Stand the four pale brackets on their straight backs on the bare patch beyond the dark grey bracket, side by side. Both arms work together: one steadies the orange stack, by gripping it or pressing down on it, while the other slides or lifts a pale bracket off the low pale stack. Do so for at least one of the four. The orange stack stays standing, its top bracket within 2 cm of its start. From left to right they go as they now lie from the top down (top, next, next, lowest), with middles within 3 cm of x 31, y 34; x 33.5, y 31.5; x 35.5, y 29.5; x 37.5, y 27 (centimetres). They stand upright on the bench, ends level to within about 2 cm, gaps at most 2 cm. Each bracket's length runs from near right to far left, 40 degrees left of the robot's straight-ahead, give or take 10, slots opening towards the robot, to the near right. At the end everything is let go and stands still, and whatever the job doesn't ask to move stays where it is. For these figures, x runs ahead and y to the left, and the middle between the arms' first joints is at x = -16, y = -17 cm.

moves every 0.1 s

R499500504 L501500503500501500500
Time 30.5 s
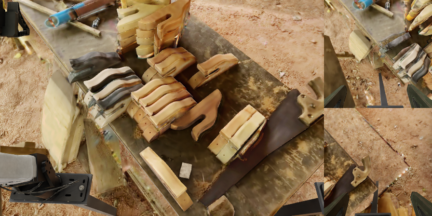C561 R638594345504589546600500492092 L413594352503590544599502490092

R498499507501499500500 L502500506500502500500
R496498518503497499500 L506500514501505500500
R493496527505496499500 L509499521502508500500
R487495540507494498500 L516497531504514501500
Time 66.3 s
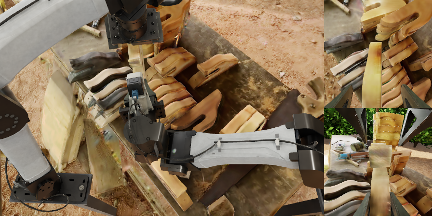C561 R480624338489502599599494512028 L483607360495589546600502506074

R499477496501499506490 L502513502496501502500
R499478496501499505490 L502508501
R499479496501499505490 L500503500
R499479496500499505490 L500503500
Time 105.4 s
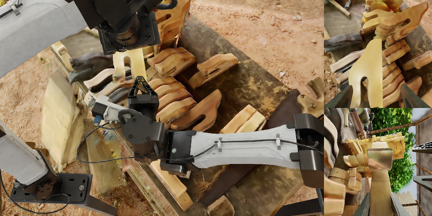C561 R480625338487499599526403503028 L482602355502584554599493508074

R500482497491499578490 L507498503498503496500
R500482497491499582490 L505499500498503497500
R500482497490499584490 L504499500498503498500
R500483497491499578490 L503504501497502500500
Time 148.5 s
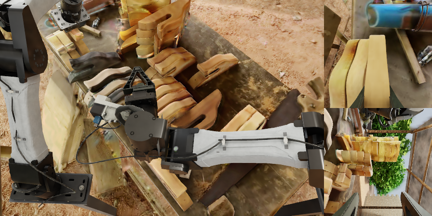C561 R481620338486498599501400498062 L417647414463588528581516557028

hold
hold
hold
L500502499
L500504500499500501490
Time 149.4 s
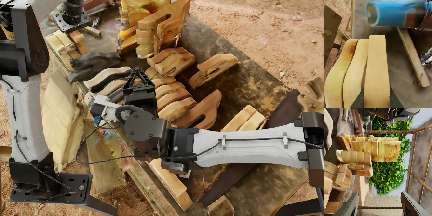C561 R481620338485498599501400498063 L416650414461588526580518557028

L500516502496500500490
L500510503
L501505503
L501503502
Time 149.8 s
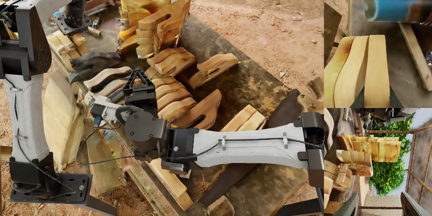C561 R481620338485498599500400498063 L416653414461589525580519557028

L501502502
L501502502
L501502502499501500514
L501502502499501500506
L501502502
L501503502
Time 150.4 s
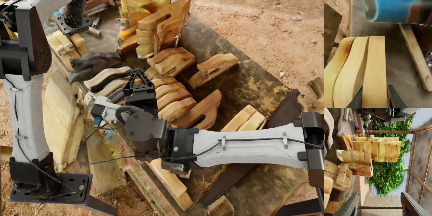C561 R481620338485498599500400498063 L416653414461589525580519557034

L502503502
L502505501
L501506499
L502494500
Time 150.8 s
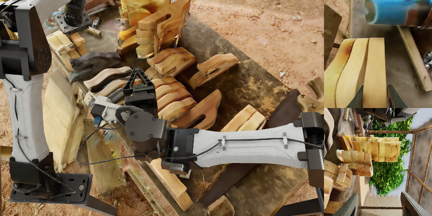C561 R481620338485498599500400498063 L416652415461588525580519557034

L504482502499501500500
L506467505502501501500
L507459507503501502500
L508455506504502503500
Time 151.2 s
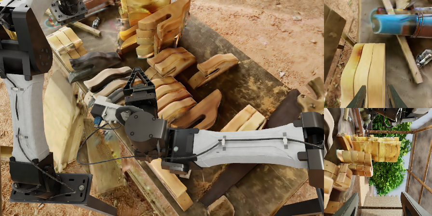C561 R481620338485498599500400498063 L416638416459587527579520558034

L510454506505503504500
L514470503504508503514
L518486503502513502514
L527498498499523501507
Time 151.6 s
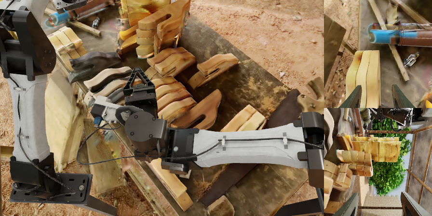C561 R481620338485498599500400498063 L420630418458584535582518554047

L534494494499530500500
L542490491499537498500
L546490490498541497500
L549496490496544498500
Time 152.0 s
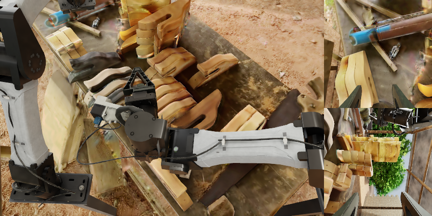C561 R481620338485498599500400498063 L430629417472583549595517527047

L550500490496545498500
L552502490496546497500
L553501489497547497500
L554498490499547496500
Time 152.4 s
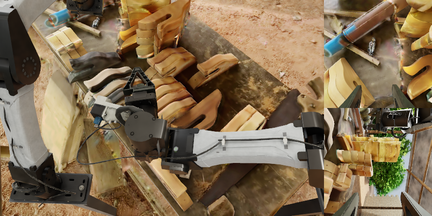C561 R481620338485498599500400498063 L442631415493584553598515488047

L555496489500547496500
L556496489500547496500
L557495488500548495500
L557495489501548495500
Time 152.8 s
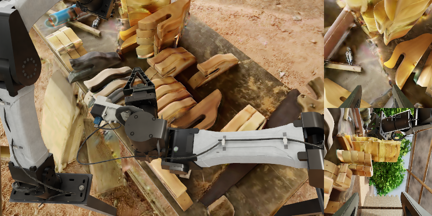C561 R481620338485498599500400498063 L454631412516585550586513450047

L558496492502548494500
L556502493501545495500
L553508491500543495500
L544512492499535495500
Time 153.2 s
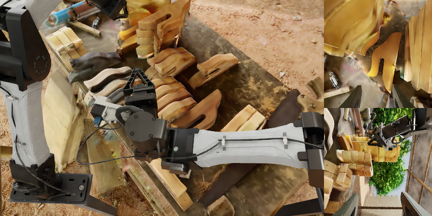C561 R481620338485498599500400498063 L466631410536585540561511422047

L537514494499529495500
L528526497496520496500
L523537498493513498500
L519546498491508499500
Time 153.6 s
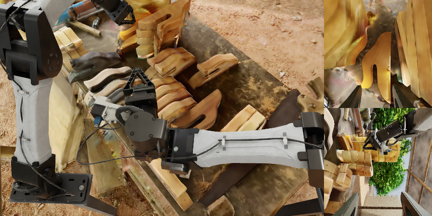C561 R481620338485498599500400498063 L470640411541586531549508413047

L517548498490506499500
L515536497493505499500
L513525497495505498500
L512511497497504497500
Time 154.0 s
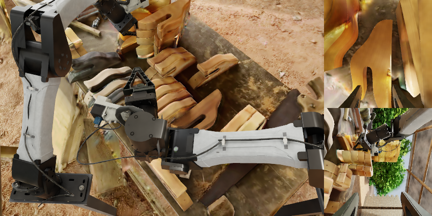C561 R481620338485498599500400498063 L472651411539589524548502412047

L511505498498504497500
L511503497499504497500
L510504496498504497500
L510505495498504497500
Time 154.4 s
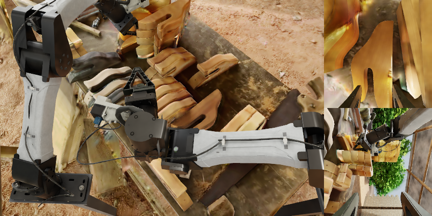C561 R481620338485498599500400498063 L472651412539589524548502412047

L510504495498504497500
L510505495498504497500
L510505495498504497500
L510505495498504497500
L510505495498504497500
L510505495498504497500
L510504496498504497500
L508504496498503498500
L505501498499502498500
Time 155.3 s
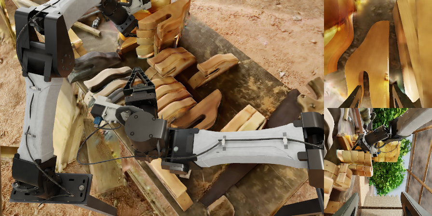C561 R481620338485498599500400498063 L473652411541589522546500411047

L503498499
L502497499
L502498500
L502498500
L502497500
L502498500
L501497500
L501498500
L501498500
L502498500
L501498500
L501500499
L502503499
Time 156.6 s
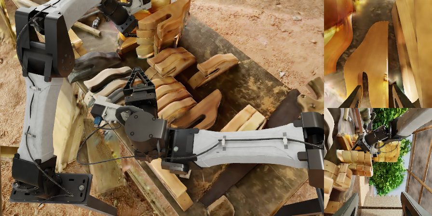C561 R481620338485498599500400498063 L474652411541588522546500411047

L501510499498502500500
L501518497496502500500
L500524497495502501500
L500524497495501501500
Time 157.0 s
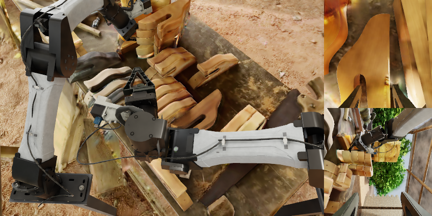C561 R481620338485498599500400498063 L474658410540590518546497411047

L500516498496501500500
L501509500
L501502501
hold
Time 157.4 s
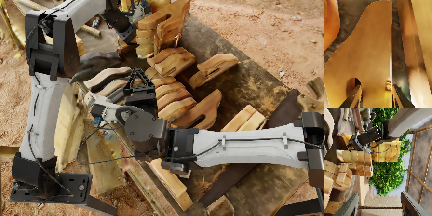C561 R481620338485498599500400498063 L474662410540590515545495411047

hold
L501498501
hold
hold
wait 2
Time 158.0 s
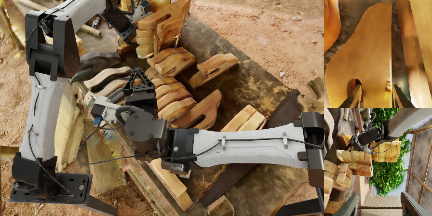C561 R481620338485498599500400498063 L474661410540590516545495411047

hold
hold
hold
hold
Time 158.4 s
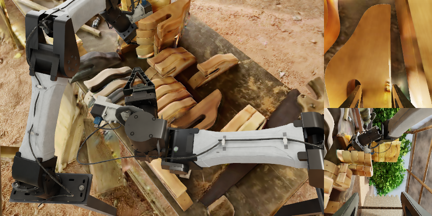C561 R481620338485498599500400498063 L474661410541590515545495411047

L499500500500500500460
L499500500500500500460
L499500500500500500467
L499501500500500500467
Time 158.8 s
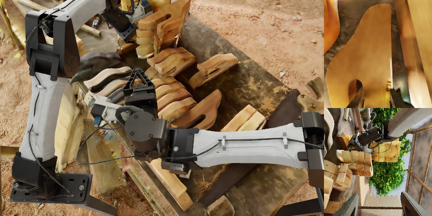C561 R481620338485498599500400498063 L474661410541590515544495411034

L499500500500500500466
L497485500502500500490
L495469499504500499490
L492446499507499498490
L490423498510500497490
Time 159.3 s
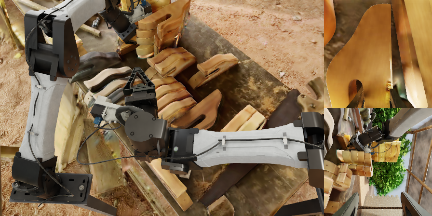C561 R481620338485498599500400498063 L473660408540591512544493410034

L487402500515498496490
L486388504519496495490
L485397493517488496490
L484415479513480497490
